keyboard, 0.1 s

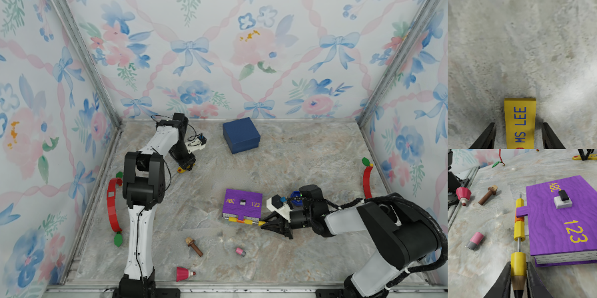R 135 843 343, -91 41 3, 14 25 96, 16. L -155 866 606, 10 99 10, 65 1 -76, 49. Camera 881, 0 78 62, 100 0 0

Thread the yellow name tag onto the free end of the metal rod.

R> x7 L> x1
